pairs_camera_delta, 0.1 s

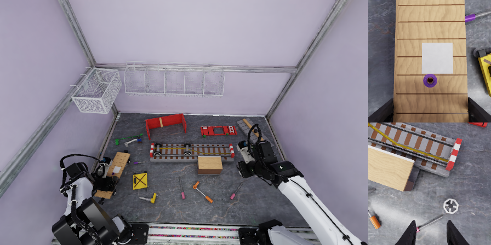R 273 208 731, -17 20 96, 95 -24 22, 37. L -380 295 786, 10 22 97, 99 11 -12, 80. Camera 859, 1 -64 -77

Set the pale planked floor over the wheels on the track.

R: position x=+0 y=+0 z=+0 grip=+1 | L: position x=-4 y=-13 z=-5 rotation rx=+2.4 ry=-0.8 rz=+0.7 grip=-41
